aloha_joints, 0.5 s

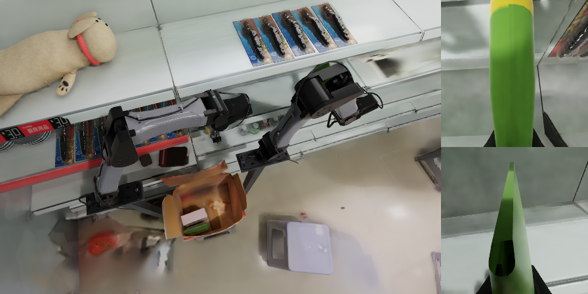R joints -86 99 45 -3 -71 -52, 187 -612 123, 96 -11 -26, -13 -99 -6, 28. L joints -81 125 114 -70 -48 105, 196 -129 174, 76 1 -65, 2 100 4, 17. Camera -233 -52 816, 37 -10 -92, -27 -96 0
[-1.419, 2.173, 1.994, -1.219, -0.834, 1.830, 0.19, -1.498, 1.722, 0.792, -0.059, -1.244, -0.916, 0.31]

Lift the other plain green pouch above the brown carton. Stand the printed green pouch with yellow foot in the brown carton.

[-1.422, 2.163, 2.002, -1.226, -0.840, 1.826, 0.00, -1.499, 1.708, 0.804, -0.052, -1.287, -0.923, 0.00]
